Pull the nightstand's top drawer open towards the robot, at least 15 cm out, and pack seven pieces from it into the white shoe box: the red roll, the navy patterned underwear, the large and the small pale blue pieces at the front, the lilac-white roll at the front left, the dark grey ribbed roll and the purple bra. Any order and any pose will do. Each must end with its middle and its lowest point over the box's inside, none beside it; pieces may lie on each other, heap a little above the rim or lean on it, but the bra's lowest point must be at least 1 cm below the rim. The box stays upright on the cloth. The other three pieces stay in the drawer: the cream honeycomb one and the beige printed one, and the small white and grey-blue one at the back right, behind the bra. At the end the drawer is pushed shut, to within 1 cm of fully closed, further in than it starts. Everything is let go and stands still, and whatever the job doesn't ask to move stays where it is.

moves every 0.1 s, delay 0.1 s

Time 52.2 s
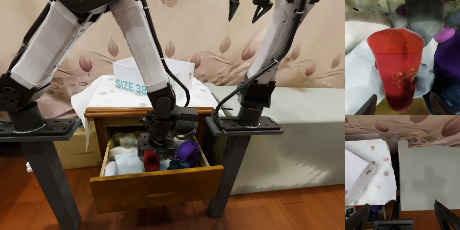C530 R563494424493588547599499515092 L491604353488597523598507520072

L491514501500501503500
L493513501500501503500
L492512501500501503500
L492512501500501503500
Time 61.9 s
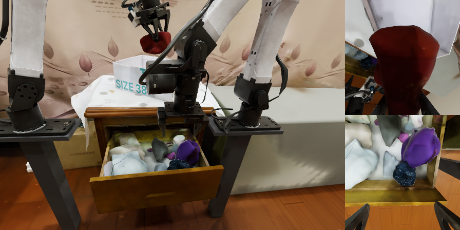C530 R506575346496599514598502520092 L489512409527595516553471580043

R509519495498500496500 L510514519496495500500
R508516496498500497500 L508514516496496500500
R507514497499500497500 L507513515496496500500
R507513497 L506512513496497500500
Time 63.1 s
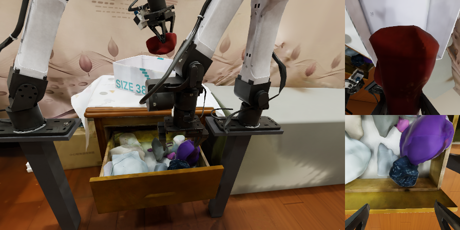C530 R507584343498600509598500521092 L493513415528595515546472584043

R505504500 L502512507
R505503501 L501511506
R503502501 L501506504
L501502502
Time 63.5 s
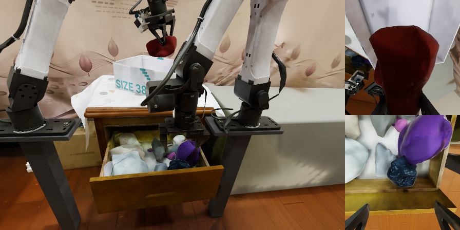C530 R508585343499600509598499521092 L493516416527595513546475585043

hold
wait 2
R499514503498500499500 L501514503497501503500
R498528507497501499500 L502529505494502507500
R502538511497501496500 L502542506492503511500
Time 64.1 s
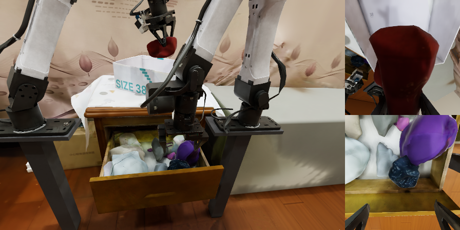C530 R507589343498600508598501520092 L494519418525596512546478586043

R505528511498500496500 L501536504493503509500
R505522507498498497500 L501533504494504508500
R502520504 L500532503495504508500
R503523504 L501538504494504509500
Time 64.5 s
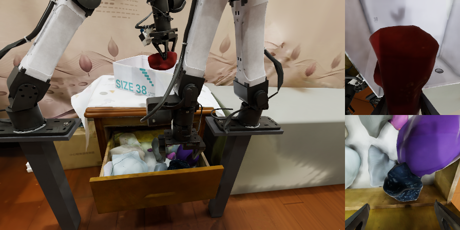C530 R507598345500600507598499519092 L495531419516599503549489586043

R505517504 L499533502494503508500
R504515504 L499534501495503507500
R501516504 L499534501495502507500
R501519504 L498540501494502508500
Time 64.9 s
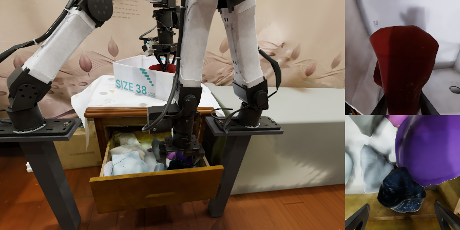C530 R508605345500600506598499519092 L496544420508600495551500586043

R502513504 L498533500495502507500
R501509504 L497522499497502504500
R498507503 L498509500
R498506503 L498505500
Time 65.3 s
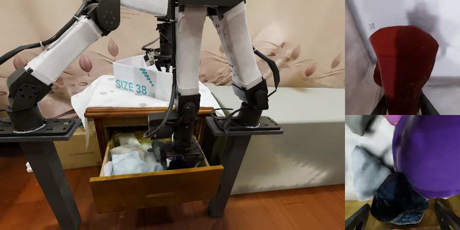C530 R509609345501600506598498519092 L496553420503599490551507586043

R499504503 L497506499
R497502503 L496504499
R497501503 L496504498
R497501503500500500495 L496502498500502501517
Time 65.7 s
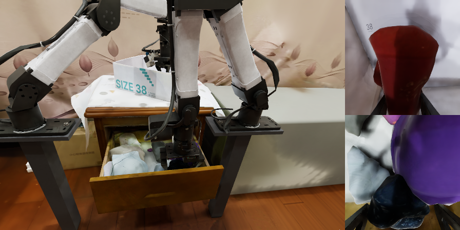C530 R509610346501600506598497519092 L496555420503599490551507586043

R497501502500500500495 L497501499500502501517
R497501502499500500490 L497500499501502501509
R496500502499500501490 L497500499
R495500501499499501490 L497500499
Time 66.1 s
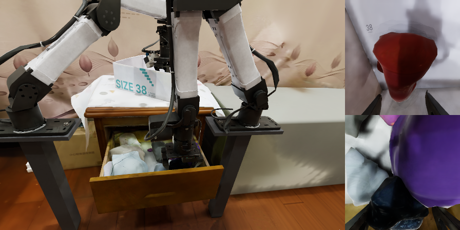C530 R510611346502600506598497519079 L496556419502599489552508585059

R497500499500499500490 L499496499
R497500499500499500490 L500494500
R497500499500500501490 L500494501
R497499499500500501490 L500494501
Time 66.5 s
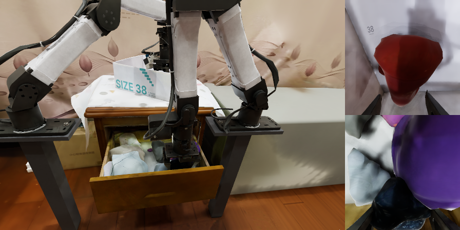C530 R509611346501600506598498520067 L495556419501599489553509585059

R499499499500500500490 L500495501
R499499499500500500490 L500498500
R498500499500500501495
R499500500500500500495
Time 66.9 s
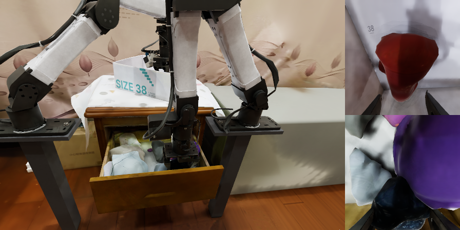C530 R509611346501600506598498520066 L495555419502599490553507585059

R500491499500500500495 L500490500
R499483499500500500505 L499479501501499499500
R497467498 L501465502506499494500
R491455496499500503500 L501460502510499490500
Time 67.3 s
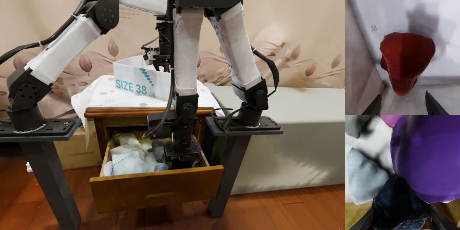C530 R510608346504600506598495520066 L495552419503600491553506585059

R487445495499500505500 L500453500512498487500
R483441494499500505500 L498453498512498487500
R480439494499501506500 L497459497511498487500
R479439493499501506500 L497464497510498488500
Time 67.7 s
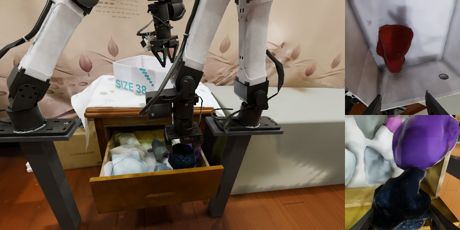C530 R508587346506600507598493520066 L496532420521597509552481584059

R484459494499501506500 L498480497505498493500
R488480495499501506500 L498493498501498497500
R496494496 L500505499
R499496497 L500508500498498501500
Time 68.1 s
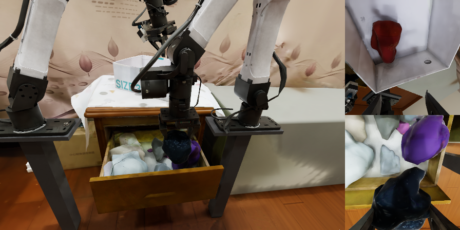C530 R505578345502600506598497520066 L495525419528595515550473582059

R499496498 L501506500
R499496498 L501505501
R498496498 L501505500
R498497499 L501505500
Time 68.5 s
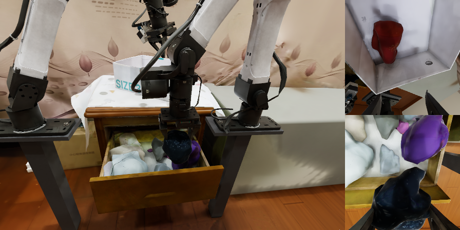C530 R505578345501600506598498519066 L495526419528595515549473583059

L501505500
L501504500
L501504500
L501504500
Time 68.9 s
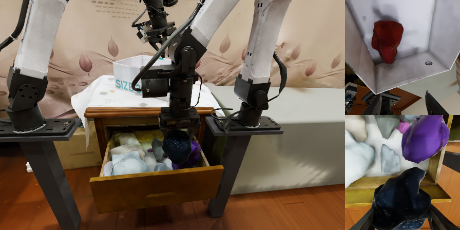C530 R505577345501600506598498519066 L495526419528595515548473583059

L501504500
L500504500
L500504501
L500503501
L500503500
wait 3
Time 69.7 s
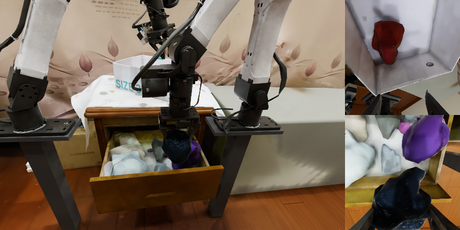C530 R504577345500600506598498519066 L495527419527595514548474584059

R501486505501496502500 L490497491501503500500
R502472509501493505500 L479495482503506500500
R500462513501490509500 L471487473505509499500
R497474511501491507500 L479475482507508496500
R497475514502491506500 L480474482508509496500
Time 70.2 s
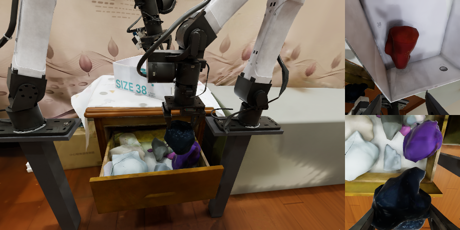C530 R506568346495600505597504524066 L489530413525596512552476582059

R499472516503490505500 L477483478508510498500
R497463519503488507500 L471488471507511500500
R492461520503487509500 L471487470508511499506
R493462521504486508500 L473488469509511499506
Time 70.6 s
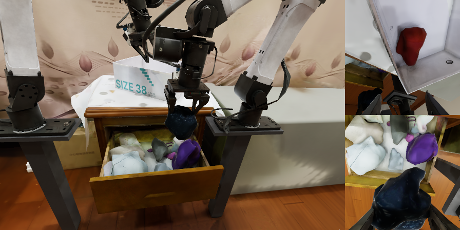C530 R506557350488599506594510532066 L481528405526595514558472576060

R494463522504486507500 L474492468508512500500
R491464523504485506500 L478497466508512501500
R489464524504484506500 L480500465508513501500
R489465523504484506500 L481502465507512502500
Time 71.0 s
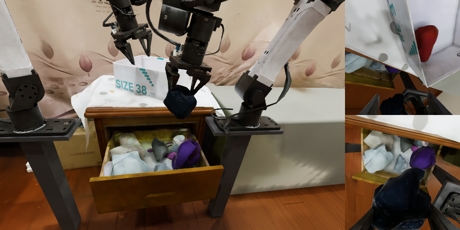C530 R505542358478597507589517543066 L471529393527595517567469568064

R488467523504483506500 L483506466507512502505
R486468524504483506500 L487509466507511502505
R486469524503483505500 L488512466507511502500
R484472525503482504500 L491514468506510503500
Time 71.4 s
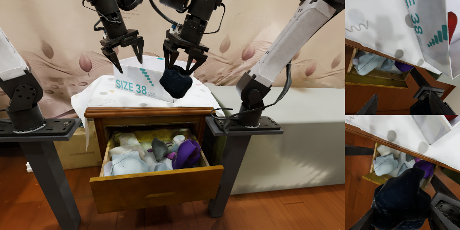C530 R501529367469595509581521554066 L466534380525595518575469558069

R481476526503482503500 L494517469506510503500
R480479527503482503500 L496519470506509503500
R479481528503481503500 L499521472505507504500
R477483529503481503500 L503522474505506504500
